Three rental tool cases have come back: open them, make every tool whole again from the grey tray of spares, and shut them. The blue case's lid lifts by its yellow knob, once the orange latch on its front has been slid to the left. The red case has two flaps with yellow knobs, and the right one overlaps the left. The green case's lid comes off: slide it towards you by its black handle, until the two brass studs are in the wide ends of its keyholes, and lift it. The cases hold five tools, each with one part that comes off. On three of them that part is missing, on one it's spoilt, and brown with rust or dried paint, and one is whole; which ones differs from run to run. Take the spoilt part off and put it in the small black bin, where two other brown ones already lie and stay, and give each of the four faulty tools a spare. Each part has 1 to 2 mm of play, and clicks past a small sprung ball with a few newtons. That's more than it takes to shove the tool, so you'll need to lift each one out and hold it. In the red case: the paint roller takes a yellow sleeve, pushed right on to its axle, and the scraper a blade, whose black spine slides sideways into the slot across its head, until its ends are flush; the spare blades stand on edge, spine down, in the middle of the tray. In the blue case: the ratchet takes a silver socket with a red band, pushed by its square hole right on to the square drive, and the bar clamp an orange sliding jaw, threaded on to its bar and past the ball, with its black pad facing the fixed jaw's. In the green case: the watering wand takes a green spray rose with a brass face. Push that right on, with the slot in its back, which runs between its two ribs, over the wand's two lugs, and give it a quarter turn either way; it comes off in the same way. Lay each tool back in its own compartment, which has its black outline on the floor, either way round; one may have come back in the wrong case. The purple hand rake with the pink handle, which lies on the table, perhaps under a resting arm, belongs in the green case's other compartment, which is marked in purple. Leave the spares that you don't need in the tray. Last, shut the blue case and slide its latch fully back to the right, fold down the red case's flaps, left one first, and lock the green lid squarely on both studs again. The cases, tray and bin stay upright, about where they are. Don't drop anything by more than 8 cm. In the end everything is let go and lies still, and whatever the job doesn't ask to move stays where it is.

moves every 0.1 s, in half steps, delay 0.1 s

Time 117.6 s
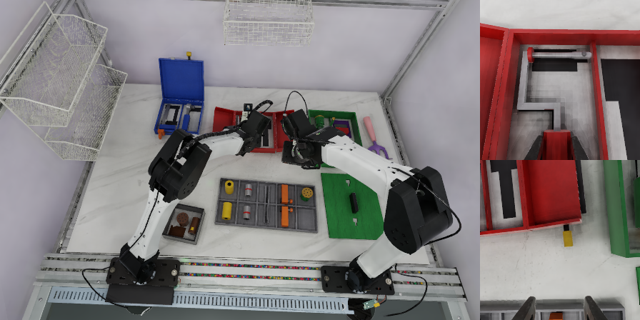C559 R545691362501591542599504488040 L510711400503573568600500496021

R450490484522512505500
R447492482524512506500
R437498469524512504500
R445498475522510505500
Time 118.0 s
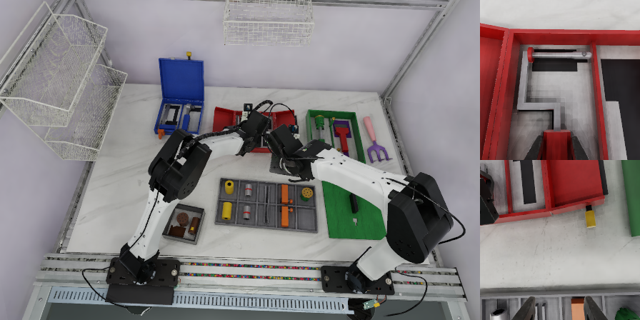C559 R536692355501588548599505488040 L510711400503573568600500496021

R450498479521512507500
R449502477522512505500
R439504468522512505500
R448506474520510504500
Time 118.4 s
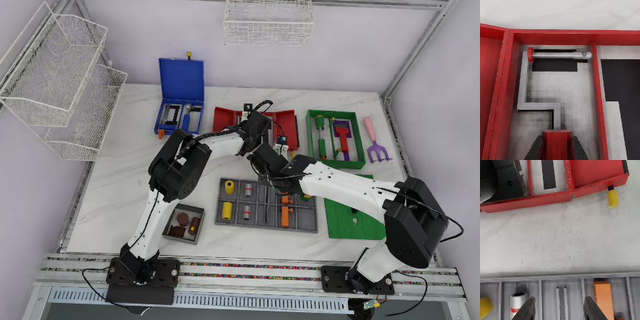C559 R527692348500584554599507488040 L510711400503573568600500496021

R452514476518512503500
R450522475519512501500
R440526467520510500500
R448520474517508501500
